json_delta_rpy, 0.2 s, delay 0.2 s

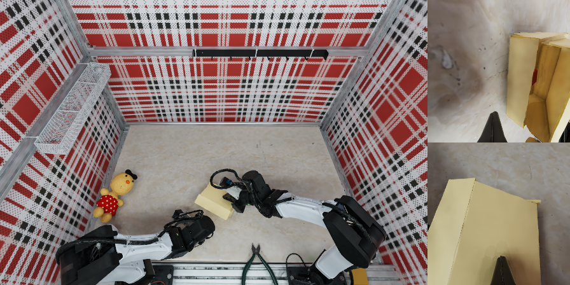R 271 11 84, 28 70 -65, 93 -38 -1, 0. L 190 88 42, 62 -33 -71, 61 -36 70, 0. Camera -96 57 911, 62 1 -78, 1 -100 0

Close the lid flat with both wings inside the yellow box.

{"right": {"position": {"x": 0.2, "y": 0.0, "z": -4.0}}, "left": {"position": {"x": -3.6, "y": 1.7, "z": 5.0}, "rotation": {"roll": 1.1, "pitch": 1.8, "yaw": -0.2}}}
